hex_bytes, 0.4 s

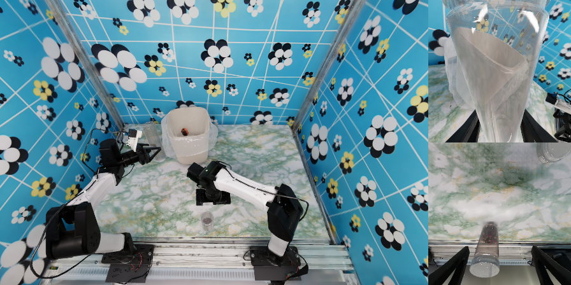R 0 773 284, 3 100 -3, 100 -3 4, 92. L -261 659 491, 78 20 60, 61 -46 -64, 54. Camera 899, 0 78 62, 100 0 0

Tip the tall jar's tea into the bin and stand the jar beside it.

7067997B57EF80A99E01464F59B7C28AB8B596E7D9
